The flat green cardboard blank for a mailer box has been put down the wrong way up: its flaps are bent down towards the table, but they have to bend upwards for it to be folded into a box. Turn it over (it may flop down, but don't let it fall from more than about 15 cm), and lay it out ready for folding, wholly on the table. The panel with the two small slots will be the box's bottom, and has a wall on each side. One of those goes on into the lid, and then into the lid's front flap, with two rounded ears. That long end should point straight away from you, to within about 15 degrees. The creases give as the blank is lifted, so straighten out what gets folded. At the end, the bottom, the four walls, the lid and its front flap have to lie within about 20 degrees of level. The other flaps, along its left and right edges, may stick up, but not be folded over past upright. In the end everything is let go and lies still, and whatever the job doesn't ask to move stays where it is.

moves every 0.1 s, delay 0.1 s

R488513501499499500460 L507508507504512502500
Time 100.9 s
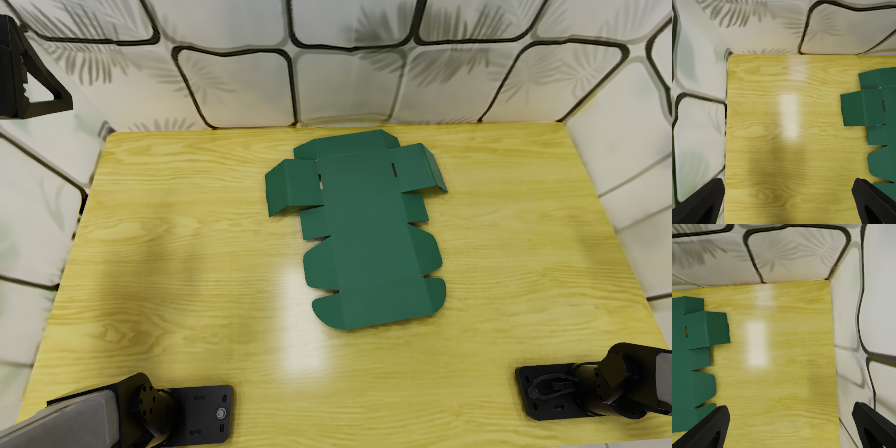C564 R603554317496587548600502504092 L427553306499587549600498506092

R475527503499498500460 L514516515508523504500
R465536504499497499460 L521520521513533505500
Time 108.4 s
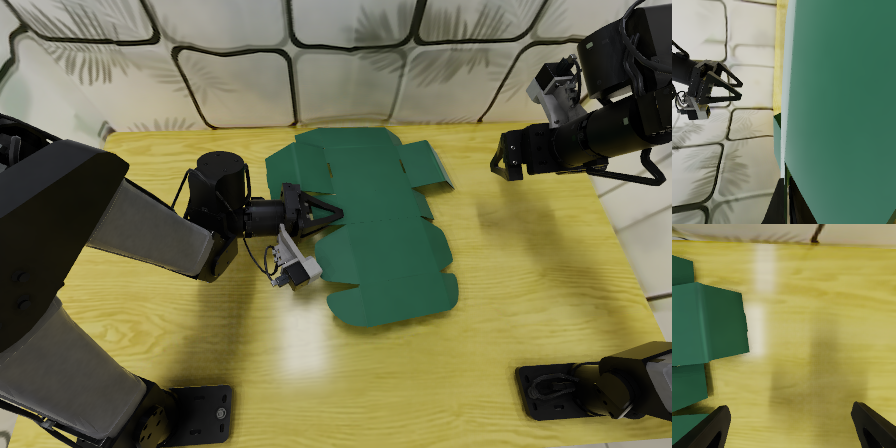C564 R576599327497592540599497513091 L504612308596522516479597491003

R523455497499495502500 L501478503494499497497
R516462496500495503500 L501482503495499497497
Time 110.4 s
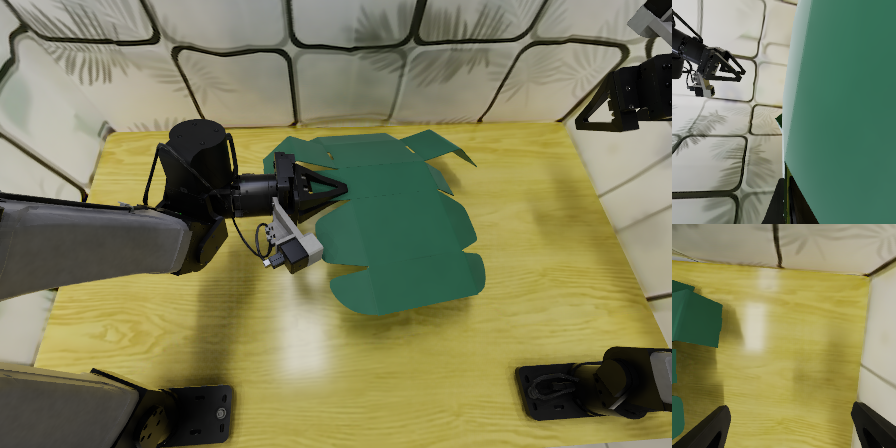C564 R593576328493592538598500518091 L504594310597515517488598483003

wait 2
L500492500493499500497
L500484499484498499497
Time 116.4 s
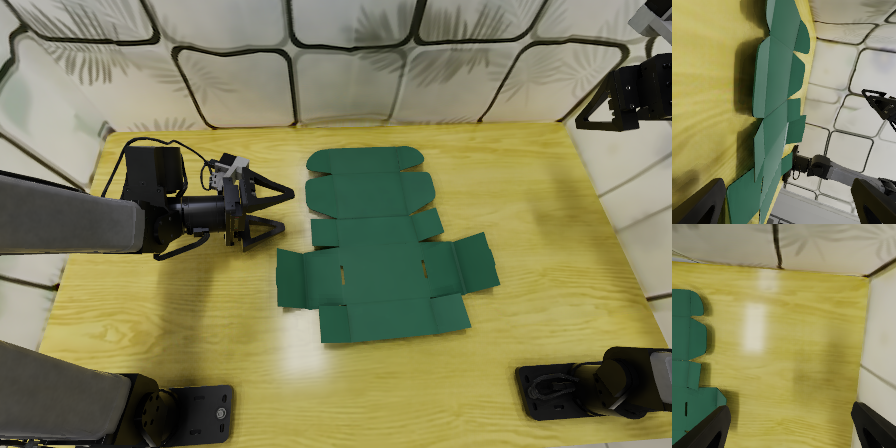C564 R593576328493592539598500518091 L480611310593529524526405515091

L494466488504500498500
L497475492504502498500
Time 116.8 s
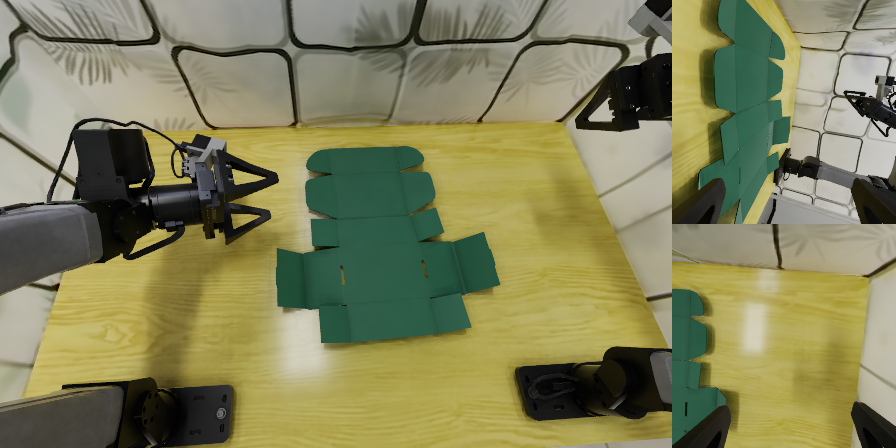C564 R593576328493592539598500518091 L477599309592527529525404510091

L502498494501503498500
L502498494501503498500
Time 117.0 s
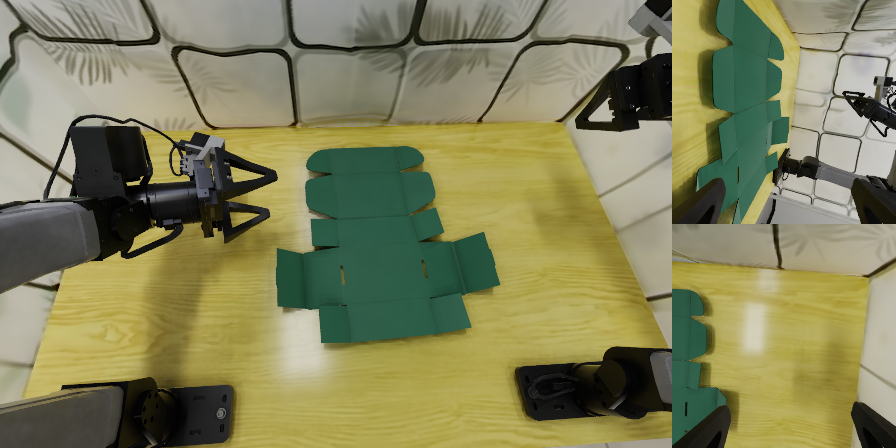C564 R593576328493592539598500518091 L477599309592528529525404511091

L502497494501503498500
L502497494501503498500
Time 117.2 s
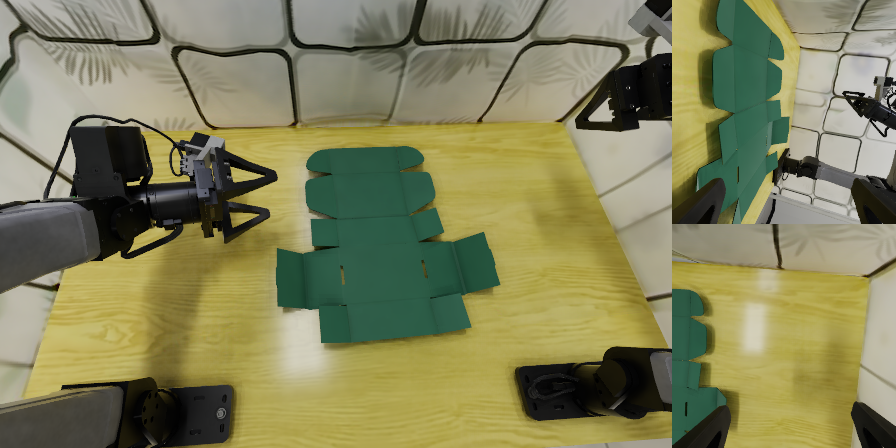C564 R593576328493592539598500518091 L477599309592527529525404511091

L502498495502503498500
L501499496
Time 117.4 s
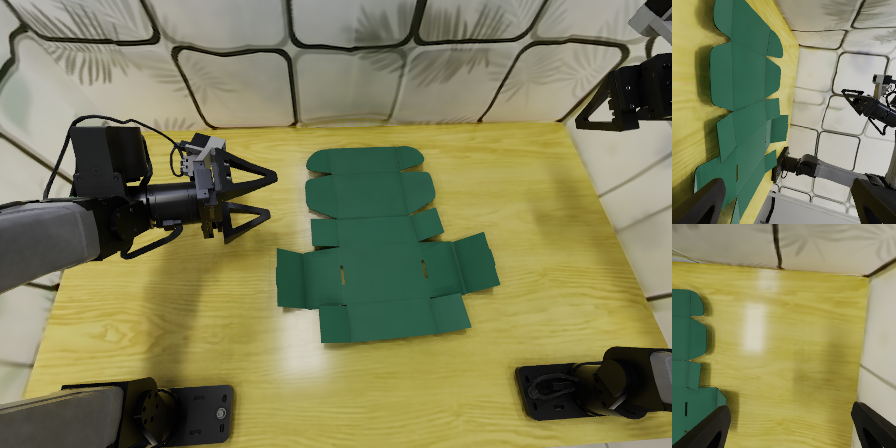C564 R593576328493592539598500518091 L477598309592527528525404511091

L501500498
hold
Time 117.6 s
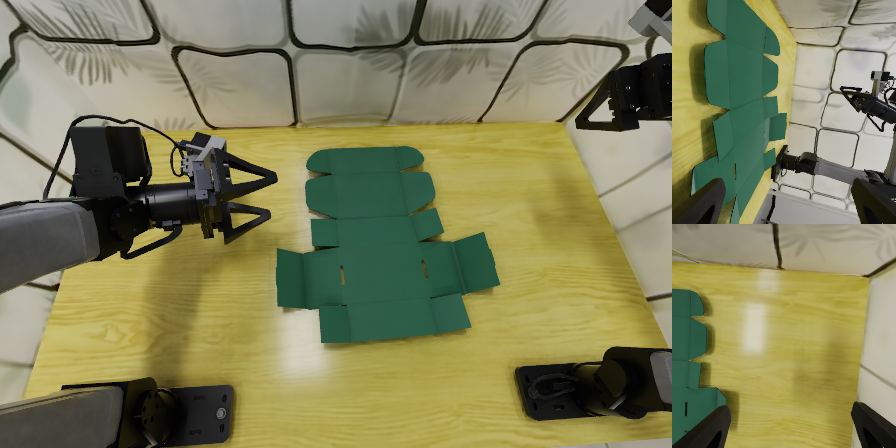C564 R593576328493592539598500518091 L477598308593525527524403509091

hold
L500502499
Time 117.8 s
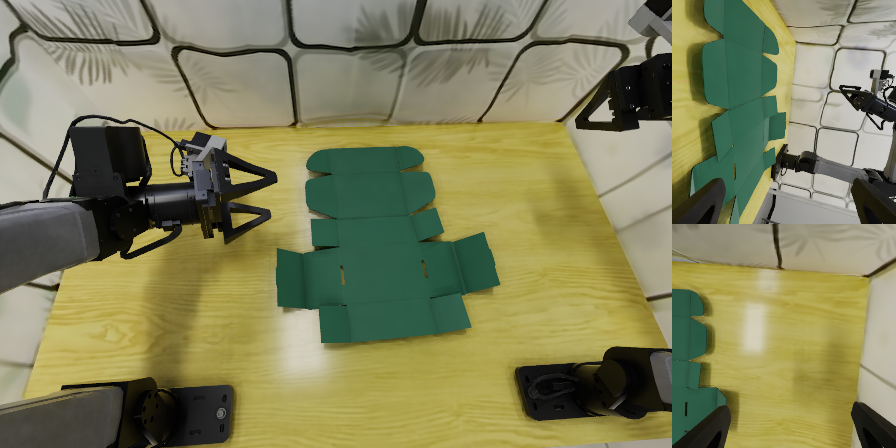C564 R593576328493592539598500518091 L477598308593525527524403509091

L500502499
L500502499
L500502499
L500502499
L500502499
hold
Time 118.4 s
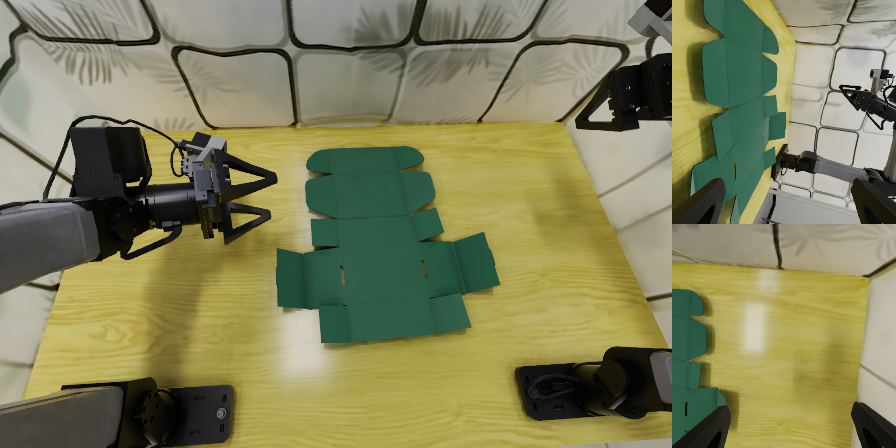C564 R593576328493592539598500518091 L477598308593525527524403509091

hold
hold
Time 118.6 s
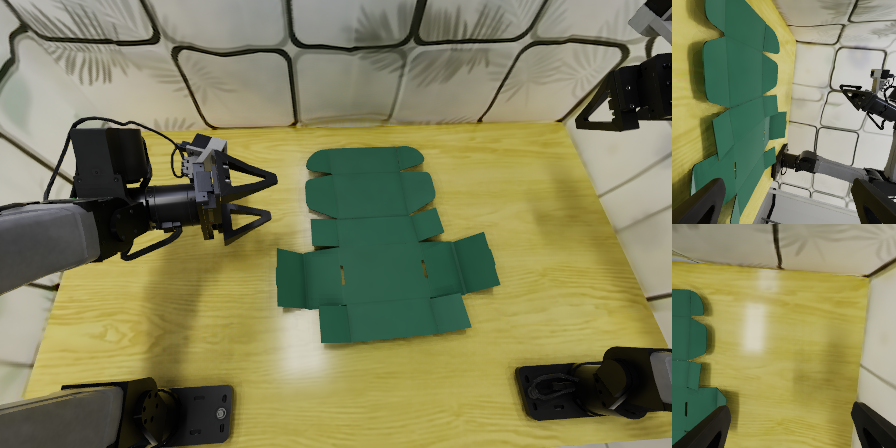C564 R593576328493592539598500518091 L477598308593525527524403509091

hold
hold
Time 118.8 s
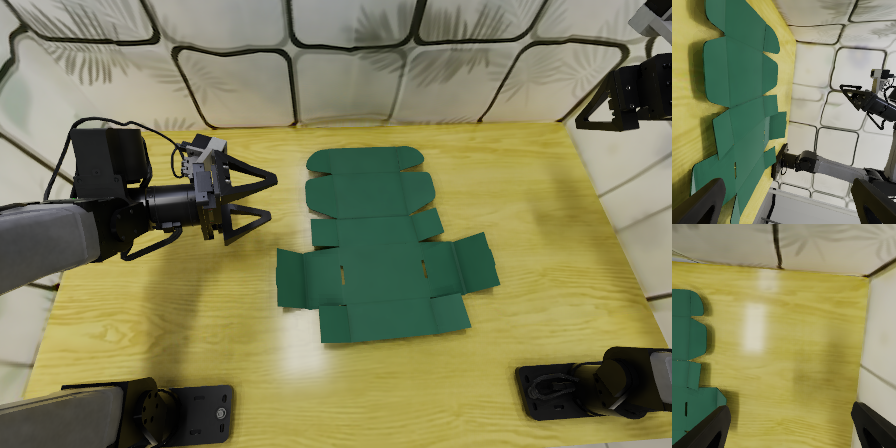C564 R593576328493592539598500518091 L477598308593525527524403509091

hold
hold
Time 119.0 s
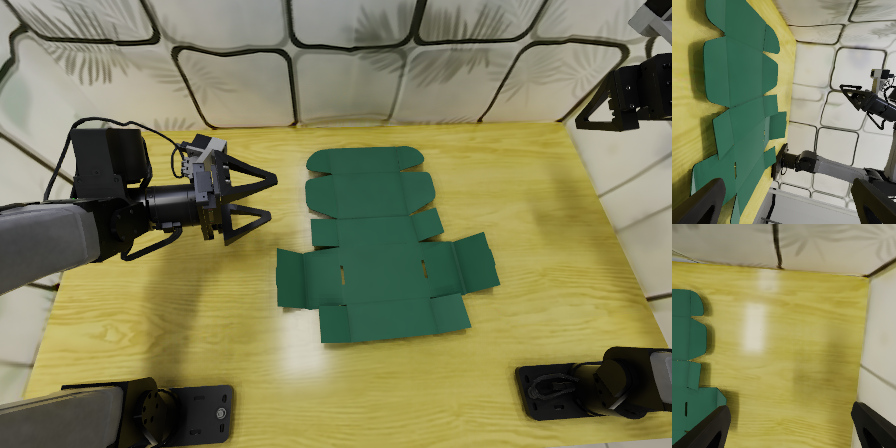C564 R593576328493592539598500518091 L477598308593525527524403509091

hold
hold
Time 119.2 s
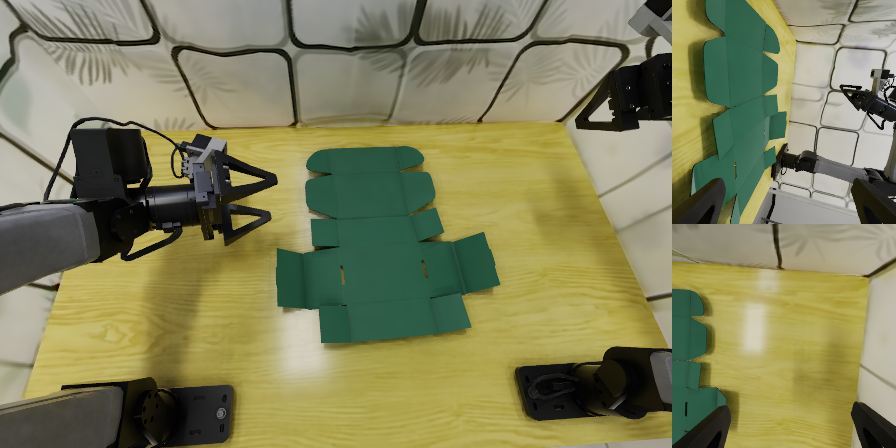C564 R593576328493592539598500518091 L477598308593525527524403509091

hold
hold
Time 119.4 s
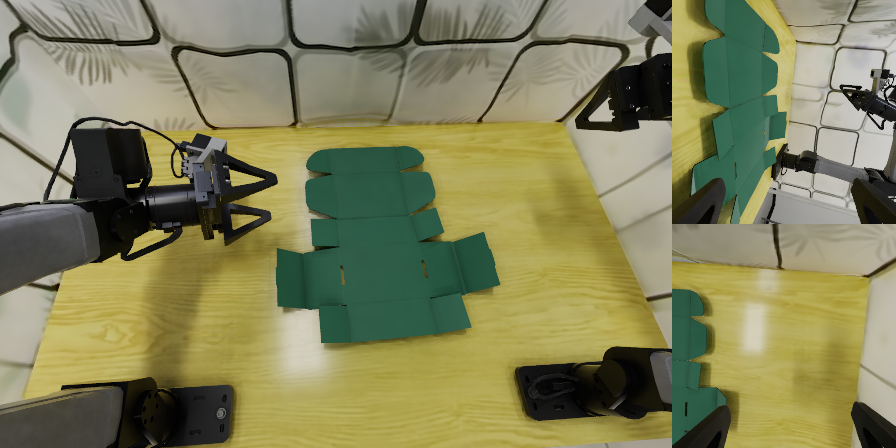C564 R593576328493592539598500518091 L477598308593525527524403509091

hold
hold
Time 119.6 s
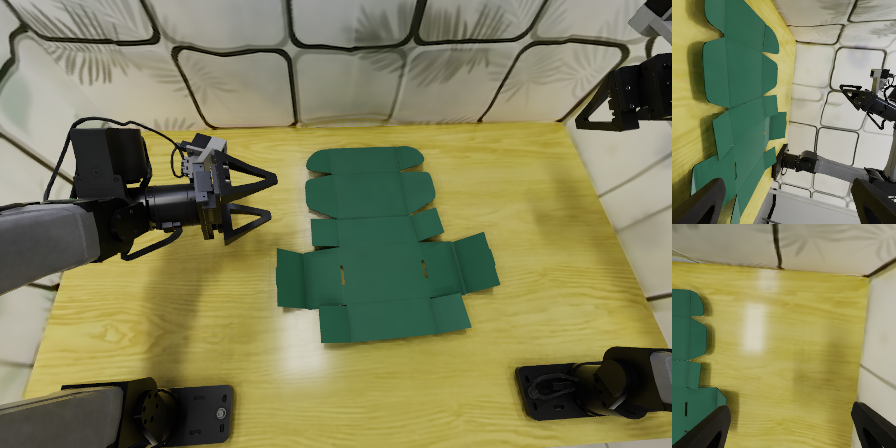C564 R593576328493592539598500518091 L477598308593525527524403508091

done
